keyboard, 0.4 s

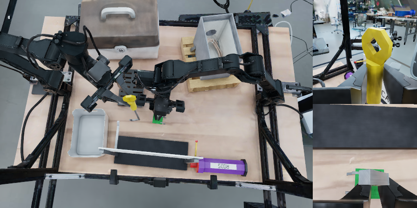R 2 846 181, -16 77 -61, -99 -10 14, 7. L -73 559 165, 78 9 -62, -62 -1 -78, 18. Camera 942, 0 96 27, 100 0 0

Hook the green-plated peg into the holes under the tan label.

R> d6 r74 s19 k8 e26 l9 x7 L> x18
